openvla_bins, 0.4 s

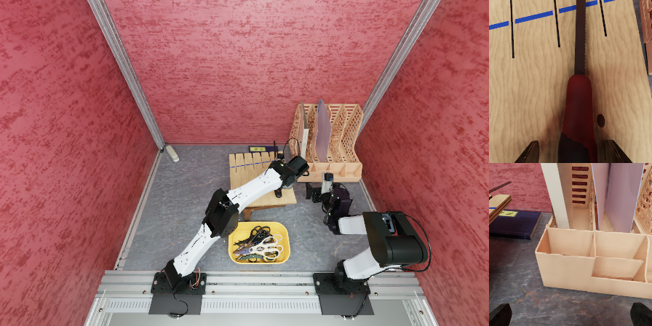R 339 95 922, -11 -56 82, 99 -10 6, 92. L 144 80 902, -3 10 99, 100 4 2, 54. Camera 885, 0 -63 -77

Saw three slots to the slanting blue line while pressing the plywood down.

128 128 128 128 128 128 254 118 116 95 121 128 112 136
